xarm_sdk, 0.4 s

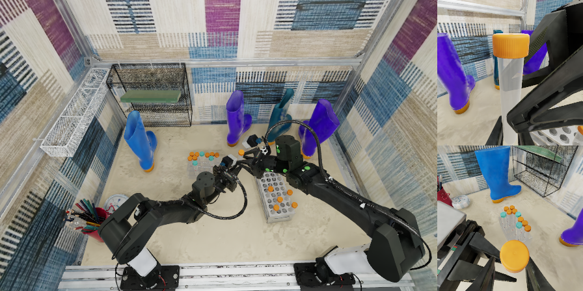R 333 -26 246, 45 80 -39, 87 -50 -2, 34. L 335 -18 201, 71 -71 -4, -71 -71 0, 14. Camera -114 60 889, 62 0 -78, -2 -100 -1
right.set_servo_cartesian([333.4, -26.1, 246.2, -177.3, -66.8, 57.5])
right.set_gripper_position(315)
left.set_servo_cartesian([335.2, -17.7, 201.4, -174.6, -87.8, -50.5])
left.set_gripper_position(125)

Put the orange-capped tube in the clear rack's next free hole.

right.set_servo_cartesian([334.7, -25.8, 249.3, -179.6, -73.0, 59.6])
right.set_gripper_position(325)
left.set_servo_cartesian([335.3, -17.7, 201.4, -174.3, -87.8, -50.7])
left.set_gripper_position(64)
